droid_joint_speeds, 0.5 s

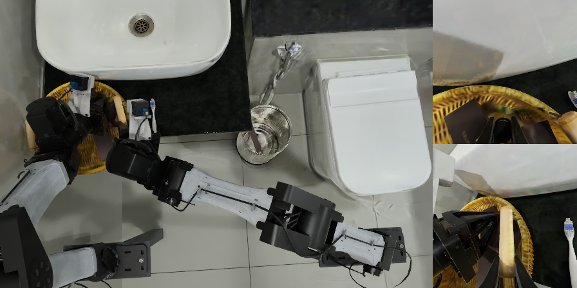R joints 68 138 103 1 30 54, 318 246 80, 73 48 -49, 21 -83 -51, 17. L joints 9 93 35 16 21 17, 391 313 50, 74 -24 -63, -31 -95 0, 20. Camera 127 37 837, 18 -1 -98, -5 -100 0

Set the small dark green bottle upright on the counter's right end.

[0.00, 0.00, 0.00, 0.00, 0.00, 0.00, 0.86, 0.00, -0.45, 0.06, -0.24, 0.00, 0.00, 0.83]
